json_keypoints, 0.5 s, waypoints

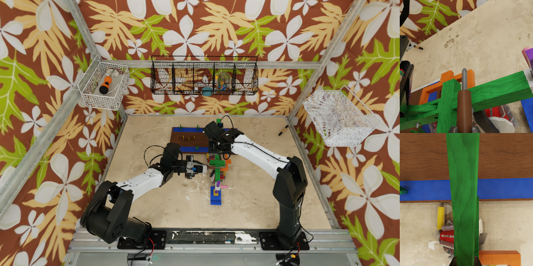R 382 -31 146, 48 0 -88, -3 -100 -1, 10. L 270 33 156, 15 -93 -33, -85 5 -52, 12. Camera -109 64 874, 63 0 -78, 0 -100 1
{"right": {"points": [324.5, -30.2, 250.9, 382.7, -16.0, 145.9, 381.7, -45.6, 145.6]}, "left": {"points": [252.1, 145.1, 196.0, 256.0, 34.1, 147.9, 283.4, 32.4, 164.7]}}

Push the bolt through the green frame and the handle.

{"right": {"points": [321.5, -31.2, 248.4, 380.9, -21.0, 144.2, 380.2, -41.0, 143.7]}, "left": {"points": [251.9, 145.0, 196.1, 261.3, 33.7, 151.1, 278.3, 32.7, 161.5]}}
